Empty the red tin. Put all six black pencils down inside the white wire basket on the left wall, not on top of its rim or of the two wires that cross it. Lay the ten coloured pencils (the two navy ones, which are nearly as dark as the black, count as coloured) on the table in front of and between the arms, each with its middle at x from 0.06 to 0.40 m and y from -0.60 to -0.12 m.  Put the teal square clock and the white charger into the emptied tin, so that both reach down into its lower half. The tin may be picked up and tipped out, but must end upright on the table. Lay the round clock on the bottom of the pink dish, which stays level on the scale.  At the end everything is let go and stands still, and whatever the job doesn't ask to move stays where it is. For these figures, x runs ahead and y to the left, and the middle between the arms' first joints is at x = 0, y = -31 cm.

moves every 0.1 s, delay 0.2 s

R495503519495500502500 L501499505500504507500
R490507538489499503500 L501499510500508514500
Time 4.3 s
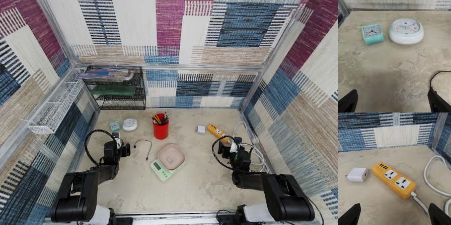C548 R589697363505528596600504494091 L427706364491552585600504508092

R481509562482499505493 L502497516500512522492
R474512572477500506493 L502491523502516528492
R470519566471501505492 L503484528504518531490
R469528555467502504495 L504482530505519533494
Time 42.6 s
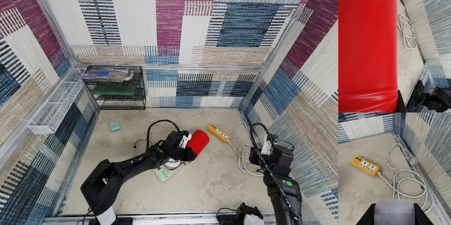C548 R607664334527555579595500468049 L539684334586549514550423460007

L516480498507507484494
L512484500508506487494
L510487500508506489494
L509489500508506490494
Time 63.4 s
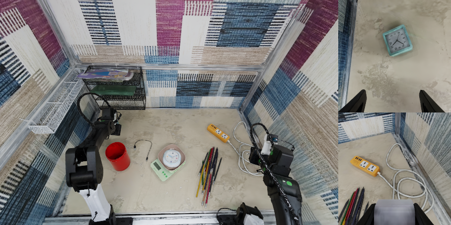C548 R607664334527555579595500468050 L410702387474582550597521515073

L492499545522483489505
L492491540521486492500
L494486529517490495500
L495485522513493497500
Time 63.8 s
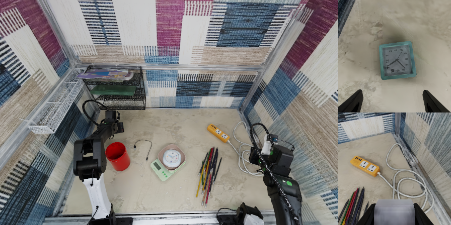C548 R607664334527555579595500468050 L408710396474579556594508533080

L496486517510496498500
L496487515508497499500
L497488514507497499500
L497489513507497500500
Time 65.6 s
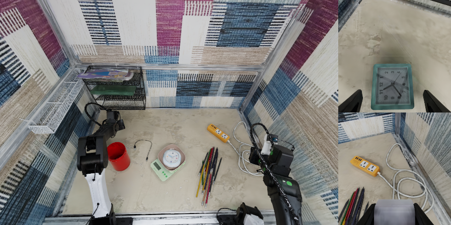C548 R607664334527555579595500468050 L407718403473575561592501540080

L496502506503498501500
L497499504502498501500
L497498503
L498498502
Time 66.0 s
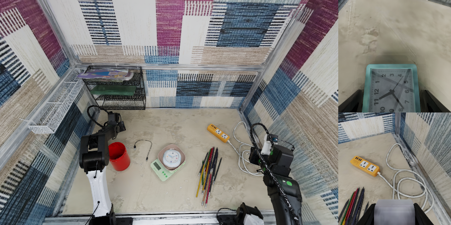C548 R607664334527555579595500468050 L406720405472574562592501540080

L498499501501499501492
L498500500500499501492
L499500499500499501484
L499501499500499501484
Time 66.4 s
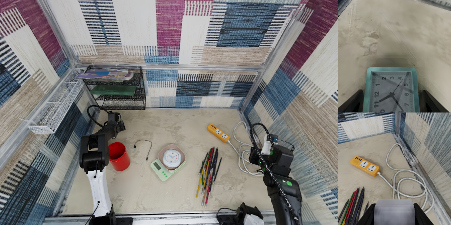C548 R607664334527555579595500468050 L406719405472573562591500541073

L500501499500500500484
L500501499500500500484
L501502499499500500484
L501502499499500500492
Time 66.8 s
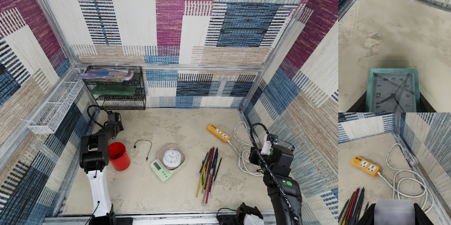C548 R607664334527555579595500468050 L405719405471572562591501542056

L501502499499500500492
L502483499499501500492
L503464499
L529459494500511500490
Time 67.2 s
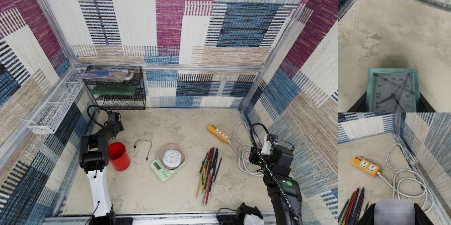C548 R607664334527555579595500468050 L405719405471573562591501542056

L554455490501520500490
L579460486502529500490
L597469485503536499490
L601480483502539499490
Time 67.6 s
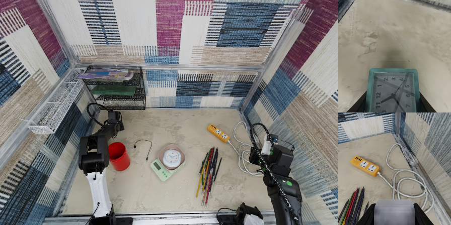C548 R607664334527555579595500468050 L418712402480574564596502528056

L597485482502539499490
L593482484504538499490
L593477486506538498490
L588474487507536498490
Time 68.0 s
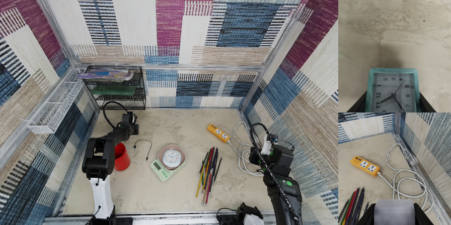C548 R607664334527555579595500468050 L446715397502577564600501495056

L586473487507535497490
L574474487506531497490
L564475490506527497490
L548475495506521497490
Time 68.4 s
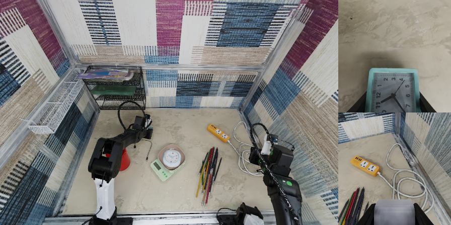C548 R607664334527555579595500468050 L471714392523577560593500464056

L537478497505517497490
L523483497503512498490
L515487497502509498490
L510490497501507498490
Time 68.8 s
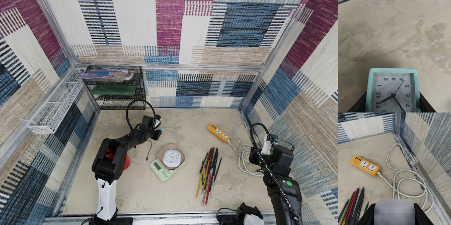C548 R607664334527555579595500468050 L482711391534574559587500450056

L509490498501506498490
L509490498501505498490
L509490498501505499490
L507491499501504499490
